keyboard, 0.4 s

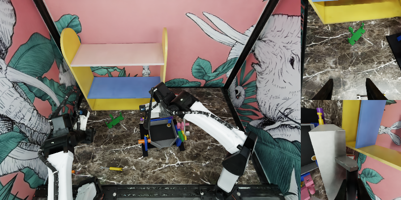R 56 589 462, -10 73 67, -11 -68 73, 15. L -300 657 348, 7 77 64, 99 0 -10, 50. Camera 878, 0 77 64, 100 0 0

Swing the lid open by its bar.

R> a3 r3 w22 j1 x15 L> x1
